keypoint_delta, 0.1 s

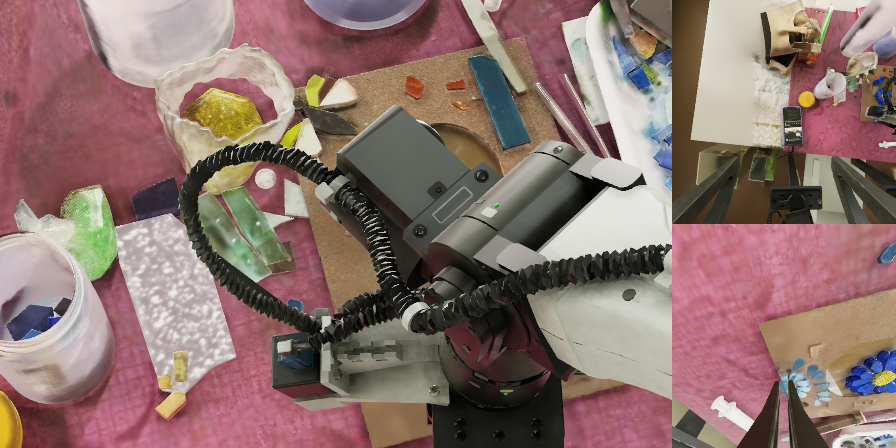R 84 745 198, 1 100 0, 0 0 100, 8. L -258 466 42, -16 88 44, 94 0 35, 94. Camera 772, 0 92 38, 100 0 0

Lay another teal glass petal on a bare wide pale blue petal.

R500504499500500509500500498 L500500500
